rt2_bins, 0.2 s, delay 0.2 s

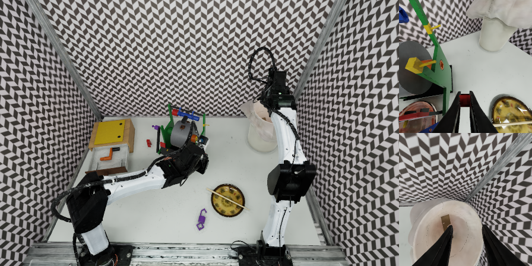R 556 -392 337, 75 -43 -50, -22 -88 43, 50. L 357 -74 165, 72 -43 -55, -51 -86 0, 15. Camera -103 -68 887, 63 2 -78, 1 -100 -1

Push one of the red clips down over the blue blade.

0 128 128 128 128 128 128 117 132 115 109 126 126 124 255
